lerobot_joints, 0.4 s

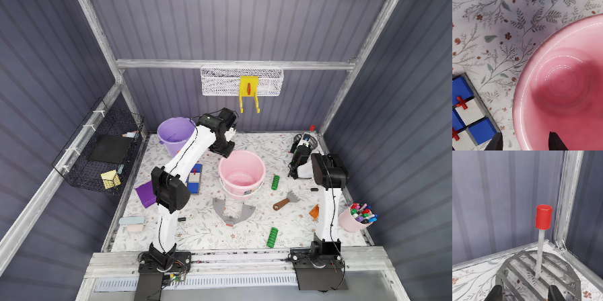R joints 0 134 65 67 26 -1, 567 -391 110, 89 -46 -2, -46 -89 3, 37. L joints -33 118 129 -82 -1 -3, 384 66 236, 27 -14 -95, -49 -87 -1, 38. Camera -141 71 878, 64 -2 -76, -2 -100 1
{"right_j1.pos": -0.2, "right_j2.pos": 133.6, "right_j3.pos": 64.8, "right_j4.pos": 67.3, "right_j5.pos": 25.8, "right_j6.pos": -1.3, "right_grip.pos": 40, "left_j1.pos": -33.3, "left_j2.pos": 118.5, "left_j3.pos": 129.0, "left_j4.pos": -82.4, "left_j5.pos": -0.8, "left_j6.pos": -2.9, "left_grip.pos": 41}

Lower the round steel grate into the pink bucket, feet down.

{"right_j1.pos": -2.3, "right_j2.pos": 138.5, "right_j3.pos": 69.1, "right_j4.pos": 68.2, "right_j5.pos": 26.7, "right_j6.pos": 0.6, "right_grip.pos": 40, "left_j1.pos": -33.4, "left_j2.pos": 118.6, "left_j3.pos": 128.8, "left_j4.pos": -83.2, "left_j5.pos": -0.8, "left_j6.pos": -2.5, "left_grip.pos": 42}
